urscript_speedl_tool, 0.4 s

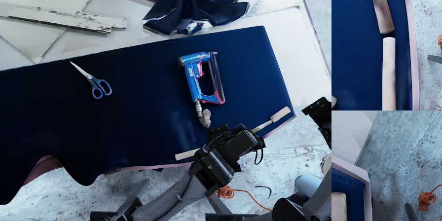R 464 693 79, 29 94 18, 56 -1 -83, 91. L 165 704 -2, 35 92 14, 26 5 -96, 92. Camera 931, -3 99 16, 100 3 0

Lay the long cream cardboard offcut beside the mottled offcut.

speedl(in_tool([0.000, 0.000, 0.000, 0.00, 0.00, 0.00]), a=5) # right
rq_move(1) # right
speedl(in_tool([0.001, -0.001, -0.002, 0.00, 0.00, 0.00]), a=5) # left
rq_move(1) # left
